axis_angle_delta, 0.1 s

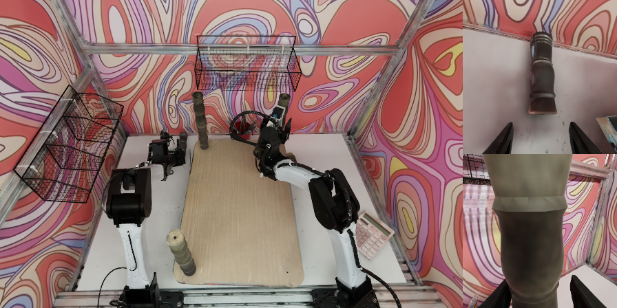R 570 -148 268, 86 -50 8, -51 -86 -1, 60. L 572 286 52, 79 -15 -60, 2 -96 26, 55. Camera -112 61 894, 63 -2 -78, -2 -100 1

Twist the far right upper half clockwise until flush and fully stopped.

right position: 0.2 0.4 2.0; rotation: 0.00 -0.15 0.99 12.1; gripper: 6.8
left position: 0.0 0.0 0.0; rotation: 0.41 -0.91 -0.12 0.1; gripper: 5.5
